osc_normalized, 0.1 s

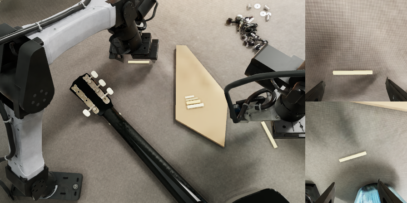R 174 -189 87, -3 -3 -100, 100 5 -3, 62. L 373 173 30, -1 0 -100, -3 -100 0, 91. Camera 8 -6 706, 32 17 -93, 7 -98 -16

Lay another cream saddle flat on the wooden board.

[-0.016, -0.042, -0.015, -0.004, 0.006, 0.074, -0.36, 0.001, -0.003, -0.011, 0.000, 0.000, 0.000, -1.00]
